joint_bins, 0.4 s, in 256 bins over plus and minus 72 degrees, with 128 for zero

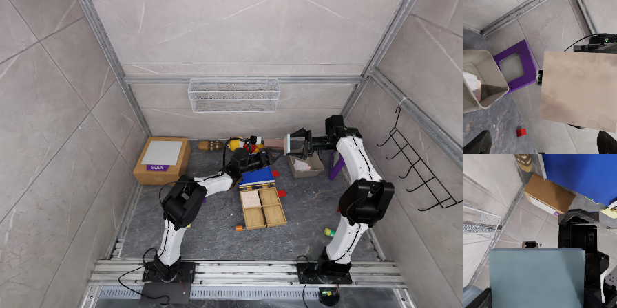R joints -5 111 109 -64 -66 85, 432 -191 297, 24 90 -36, -88 5 -48, 75. L joints -39 119 78 40 29 -63, 411 -135 250, 37 -93 -1, -42 -18 89, 93. Camera -122 54 892, 65 1 -76, 1 -100 0

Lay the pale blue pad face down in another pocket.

128 129 130 125 128 126 95 128 128 129 129 127 127 254
